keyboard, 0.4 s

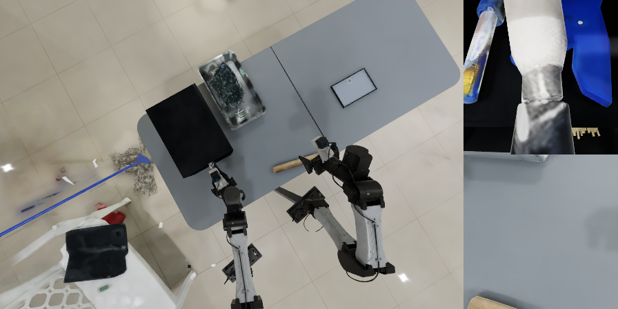R 331 706 51, -36 78 51, 82 1 57, 94. L -58 776 -37, -43 55 71, 86 1 51, 26. Camera 960, 1 100 5, 100 -1 0

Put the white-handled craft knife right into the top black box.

L> f1 k1 z23
